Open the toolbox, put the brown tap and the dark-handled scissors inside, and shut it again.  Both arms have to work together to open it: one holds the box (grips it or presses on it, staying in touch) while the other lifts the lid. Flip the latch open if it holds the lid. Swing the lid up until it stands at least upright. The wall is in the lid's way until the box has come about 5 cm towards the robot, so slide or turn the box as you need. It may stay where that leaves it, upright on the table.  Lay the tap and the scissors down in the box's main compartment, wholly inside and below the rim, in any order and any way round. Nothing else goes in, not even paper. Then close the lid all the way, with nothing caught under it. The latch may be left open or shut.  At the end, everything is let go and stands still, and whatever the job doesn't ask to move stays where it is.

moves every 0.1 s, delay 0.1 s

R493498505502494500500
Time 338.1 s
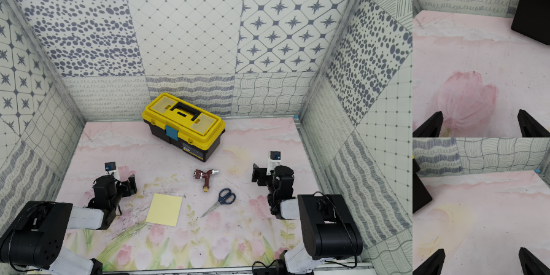C551 R558704378496540591600505502087 L410711369491550586599497512088

R485495511503488500500
R472489522507477500483
R462479534512467500483
R460470543516461501477
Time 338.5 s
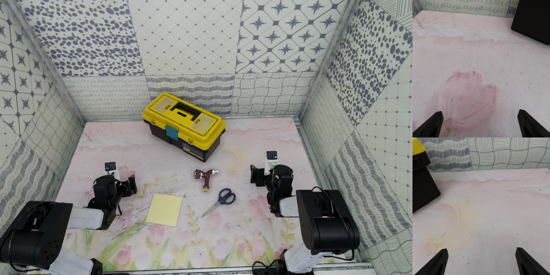C551 R553706380485541590599506514076 L410711369491550586599497512088

R459467544518457502485
R458467543519456504481
R458469540518455505488
R459474536516457506491
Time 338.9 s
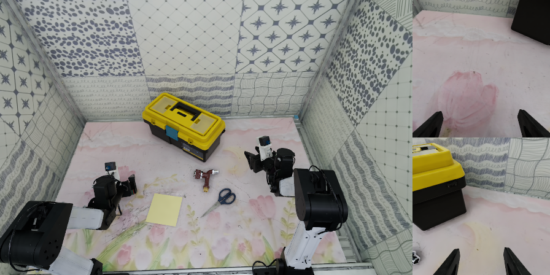C551 R543699396451528582586506550049 L410711369491550586599497512088

R461476534514460506500
R460485523509468505500
R458494514505474504500
R469500502501483503500
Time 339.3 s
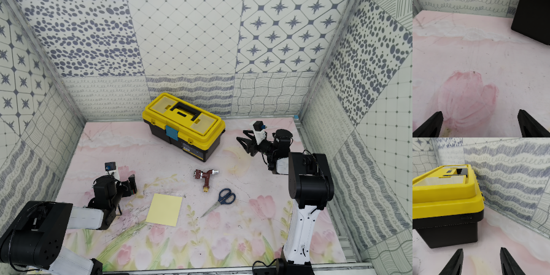C551 R534692409426514566567501575043 L410711369491550586599497512088

R478502498500489502500
R491502497499494501500
R496501499499497500500
R498502500
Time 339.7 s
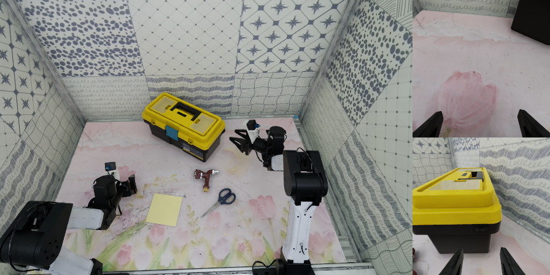C551 R526692409418511555556501583043 L410711369491550586599497512088

R499501501
hold
hold
R499502500
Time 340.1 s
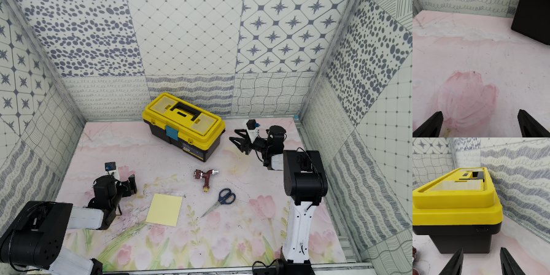C551 R526692409417511554555501584043 L410711369491550586599497512088

R499502500
hold
hold
hold
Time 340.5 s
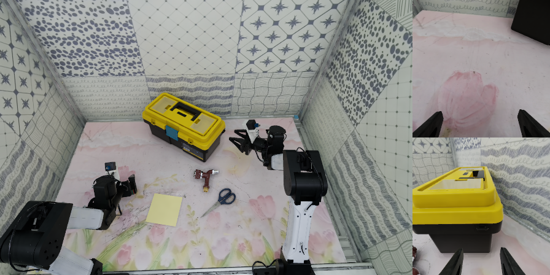C551 R526692409417512554554502584043 L410711369491550586599497512088

hold
R499501506500502500500
R498503511500503500500
R492504517500504501500
R486505521500504501500
R476503517500502501500
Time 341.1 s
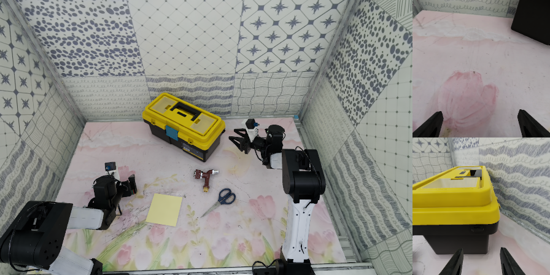C551 R525694412417512555555502583043 L410711369491550586599497512088

R471499512501500500500
R480496507
R491497505
R500499505499503501500
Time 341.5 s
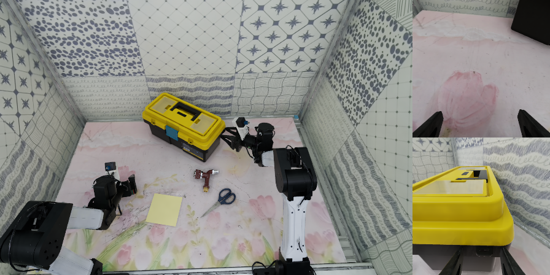C551 R516694414416511552553500585043 L410711369491550586599497512088

R502500504499503501500
R502500504499503501500
R502500504499503501500
R502499503
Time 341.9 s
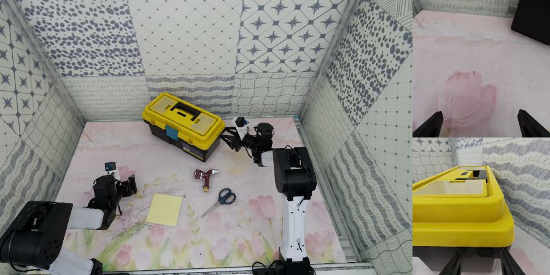C551 R516695415416511553554501584043 L410711369491550586599497512088

R502498502
R501498501
R500498500
hold
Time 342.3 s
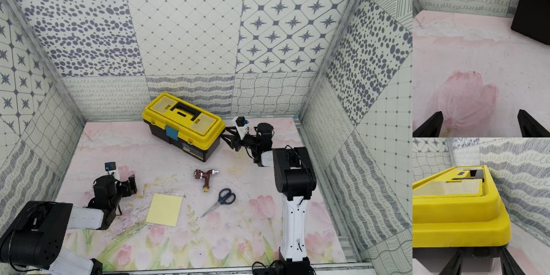C551 R516695415417512555555502583043 L410711369491550586599497512088

hold
hold
hold
hold
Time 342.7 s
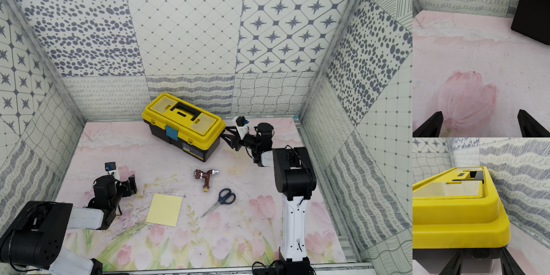C551 R516694415417511555555502583043 L410711369491550586599497512088

hold
R500501499500500500460
R500501499500500500460
R500501499500500500480
R500501500500500500482
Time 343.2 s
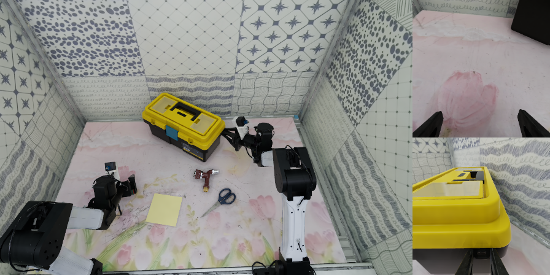C551 R516694415417511555555502584019 L410711369491550586599497512088

R500501500500500500482
R500501500500500500482
R499495498502502500490
R498489497503504500490
R493488490504506500490 L505496502502502495500
R488487485503507500490 L510491504504503490500
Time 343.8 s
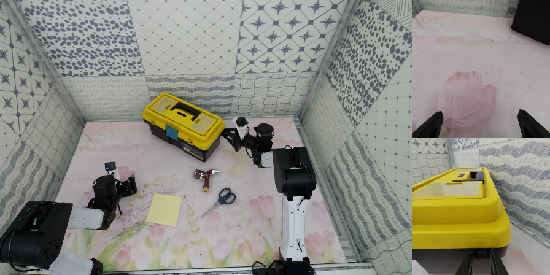C551 R516694415418510556556501583019 L410711369491550586599497512088

R482488480503507499490 L517484507506506479500
R477488477502506499490 L523477510509509469500
R474489475502505499490 L523471512509510460500
R472490474502504499490 L523466513509512455500
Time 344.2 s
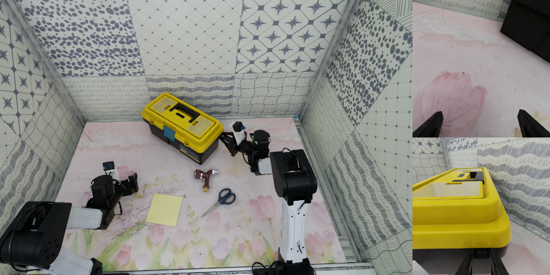C551 R513694410422510562562501578019 L413710370501549587598483509088

R470490473502503500490 L520467512505513452500
R468490471502502500490 L519467512503514451500
R467491469502501500490 L517472511499516451500
R465491468502500500490 L516475509497517452500
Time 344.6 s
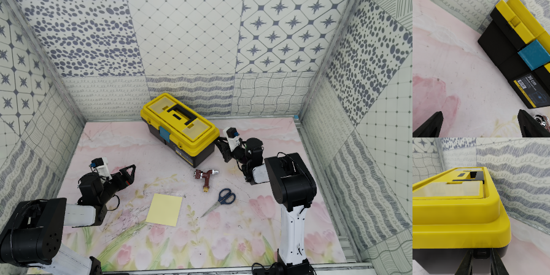C551 R507694403429511569570501572019 L416703374528536589578438500088

R464492466501498500490 L514476508494518453500
R463492465501497500490 L513474507492519454500
R461493463501497500490 L512473509490519456500
R460493462501496500490 L510474510489518459500
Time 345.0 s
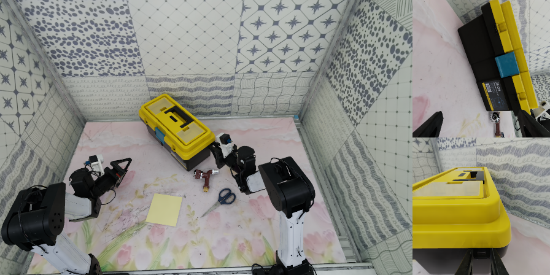C551 R502694396435511575575500566019 L418698378552523582542409498088

R452497455500492499490 L513478510489516467500
R445500448499488499490 L516483509491514474500
R452500456499487499490 L513487505494510484500
R462500465499485499490 L509492502497507491500
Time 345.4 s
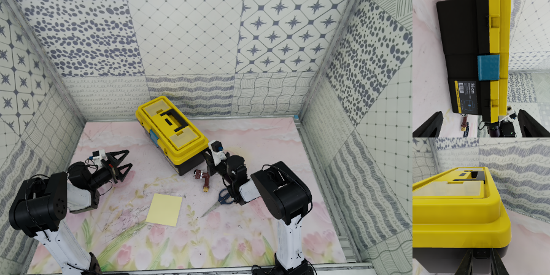C551 R495694389439511579579500561019 L419694382566511574513401504088

R472499474498485499490 L506494499499505495500
R479499479498487499490 L505495500500503497500
R480499480498487499490 L504497501501503499500
R480499480498487499490 L503498501
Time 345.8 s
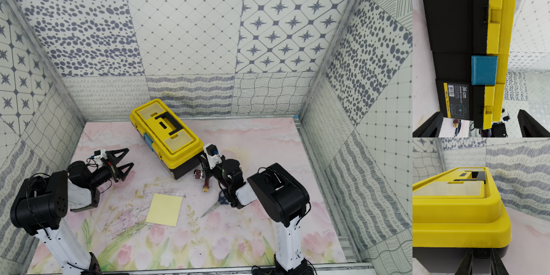C551 R490694385438510577578500563019 L420692382569508572505400507088

R481499480499488499490 L502499501
R482500482499488499490
R483499485499489500490
R485500488500490500490
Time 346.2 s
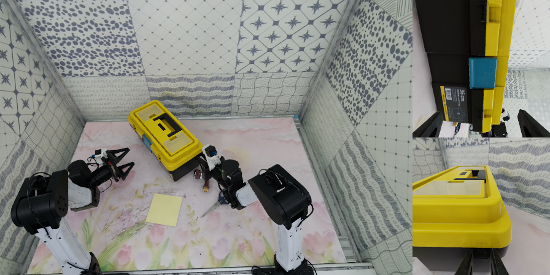C551 R489694383436512576576500565019 L421692382571508570505400506088

R488499490500491501490
R491499493500493501490
R494499495500495501490
R496499497
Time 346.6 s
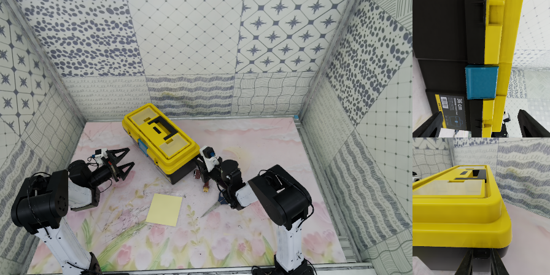C551 R486694381431513571572500570019 L421692382571507570505400506088

hold
R501499502
R503499504
R504499504
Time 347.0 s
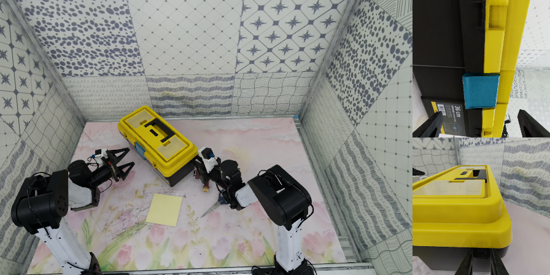C551 R485694379428513569569500572019 L421692382571508570505400506088

R503499504
R503499504
R503499504
R503499504
R503499503
R503499504 L501500502502499497500
R503499503 L503501505505499495500
R503499503 L507500512505499494500
R503499503 L510495520506497494500
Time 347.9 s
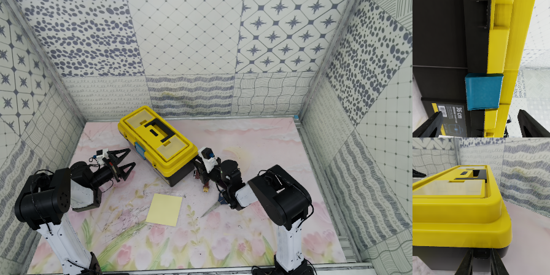C551 R485694379428513569569500572019 L422694383572505570503400505088

R503499503 L515488522506498496500
R503499503 L519487521505498497500
R503499503 L518489512502499498500
R502499503 L515491506500499498500
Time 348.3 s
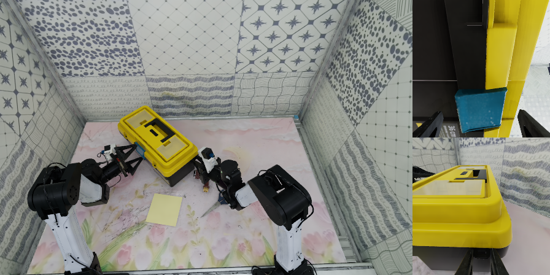C551 R485694379428513569569500572019 L429692389573499568500400499088

R502499503 L507488502
R502499503 L500483501498498499500
R502499503 L496476499
R502499503 L494469497500499499500
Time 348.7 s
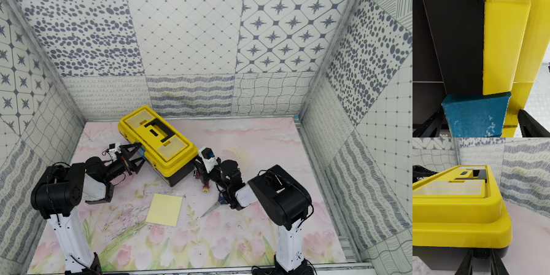C551 R485694379428513569569500572019 L433691389574499567500400500088

R502499503 L492468492
R502499503 L490470488500500499500
R502499503 L487468485503500499500
R502499503 L486467484505501498500
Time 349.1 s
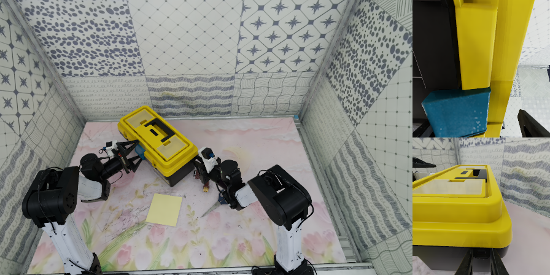C551 R485694379428513569569500572019 L431686388573501568499400503088

R502499502 L487473487506500498500
R502499502 L487479491505499499500
R502499502 L491483493504499499500
R502499502 L494487494503499499500
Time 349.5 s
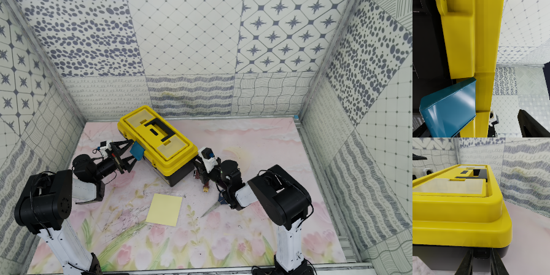C551 R485694379428512569569500572019 L428683386574499568498400501088

R502499502 L496488495502499499460
R501499502 L497489495502499499460
L496489495502499500460
R501499502 L496489495502499500460
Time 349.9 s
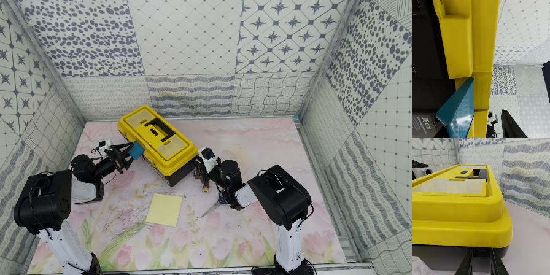C551 R485694379428512569569500572019 L427682386573499568498400501049

L497491496502499500461
R501499502 L498491498503499500481
R502499502 L498488499504500500495
R502499502 L498488499504500500495
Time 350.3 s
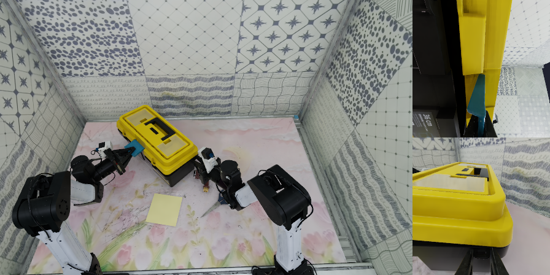C551 R485694379428512569569500572019 L427682385573500568498400502006

R502499502 L498490500503500500495
L499483503502499500496
L499475507
L503461515501497500496
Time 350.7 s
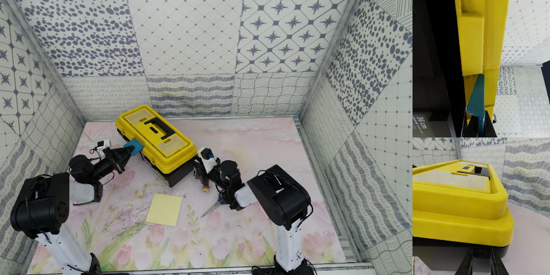C551 R484694379428512568569501573019 L427679384573499569498400500005

R502499502 L506450523501497500496
R503500502 L513447531500496500496
R503500502 L517449536499496501496
R503500502 L521455541498495501496
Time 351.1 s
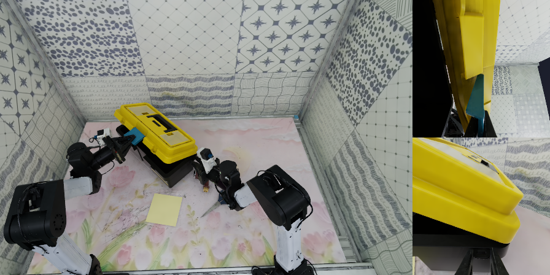C551 R484694379428512568568501573019 L431666389574498567498400499005

R503500502 L524459544497494502496
R503500501 L528467547495493504496
R503500501 L530473551494493505496
R503501501 L534482553493494506496
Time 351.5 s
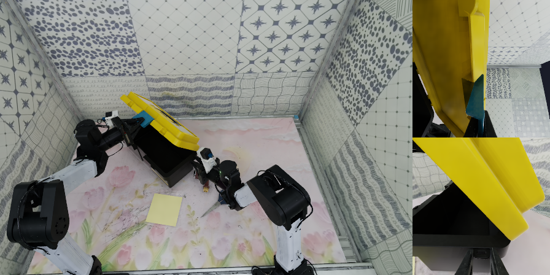C551 R484694379428512568568501573019 L441653399575502567501400501005

R502501501 L536489553492494508496
L534495545491494510496
R499501498 L532499537490495512496
R498501497 L525502530489495513496
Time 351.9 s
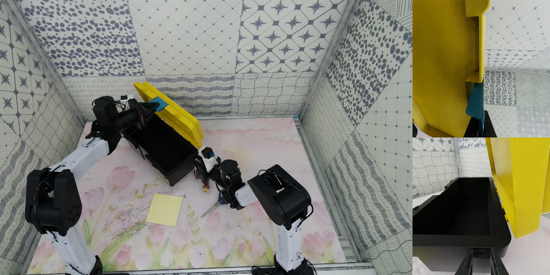C551 R485694380428512569569501572019 L454648412575512565508401509005

R498501497 L521503527488495514496
R498501497 L521505523489495514496
R498501498 L524506519490496513496
R499501498 L518507514494497510496
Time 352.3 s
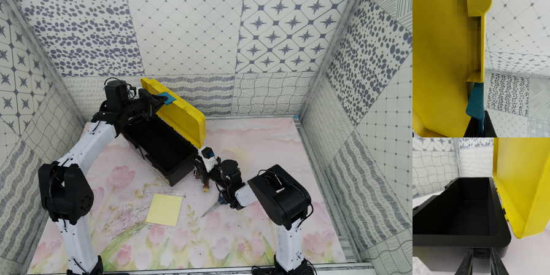C551 R485694380428512569569501572019 L460647418573526563519404519005

R500501498 L512507509496497506496
R500501499 L508507506499497504496
L507506506499498502496
L507506507499498502496
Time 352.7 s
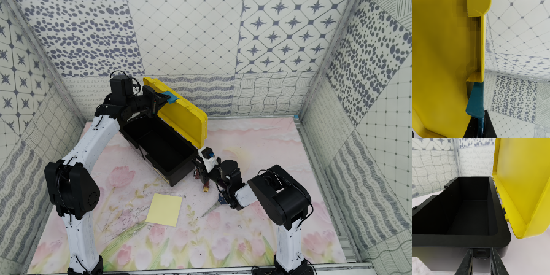C551 R485694380429512569570501572019 L463647420570534562525406524005

L507506507499498502496
L507506506
L505506506
L503505504
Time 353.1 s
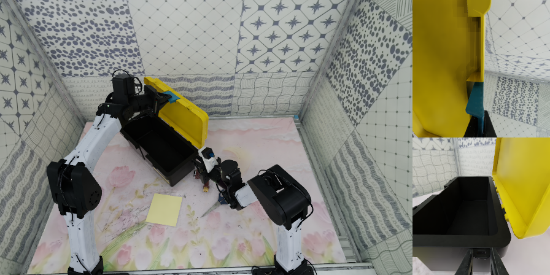C551 R485694380429512569570501572019 L464647420569536563526407524005

L502505503
L501505502
L500504501
L500504501
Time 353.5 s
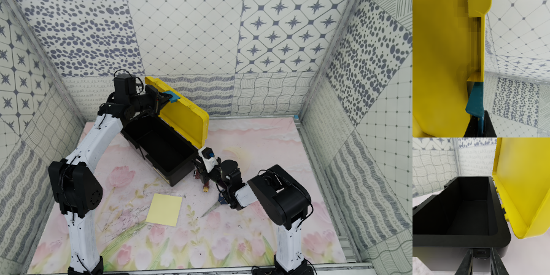C551 R485694380429512569570501572019 L464647421568536564526407524005

L500504500
L500504500
L499504500
L499504500
L499504500
L500504500
L500504500
L499504500
L499503500
R500500500500500500522 L499501499499500500520
R500500500500500500522 L499498497499500500520
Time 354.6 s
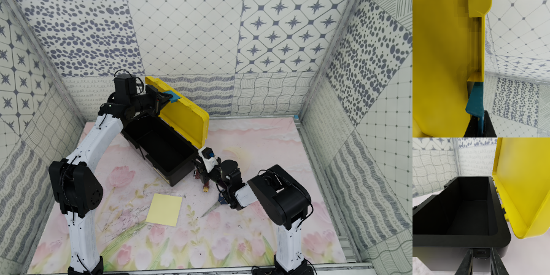C551 R485694380429512569570501572020 L464647421568535564526406524007

R503494496501500500519 L498499497499501501531
R505490491501500500500 L498504495498501502517
R520492489497510498500 L495494487499502502510
R532495491493521495500 L493485480501503502500
